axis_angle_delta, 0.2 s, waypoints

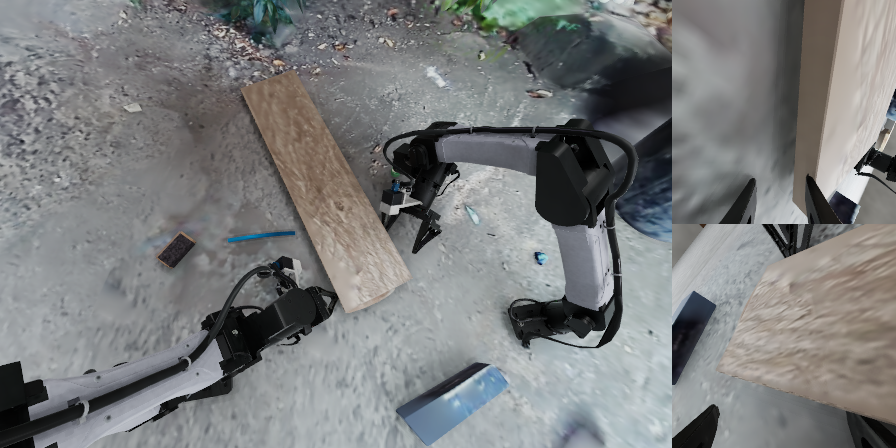R 217 -84 37, -73 52 -45, 68 47 -55, 89. L 106 97 23, 23 -68 -69, 23 -65 72, 32. Camera 60 134 632, 33 -12 -93, -15 -99 8

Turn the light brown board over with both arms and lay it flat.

right position: -0.4 1.7 2.5; rotation: 0.99 0.05 -0.13 7.0; gripper: 8.8
left position: 0.4 -1.2 1.1; rotation: -0.94 -0.33 -0.12 3.3; gripper: 3.3
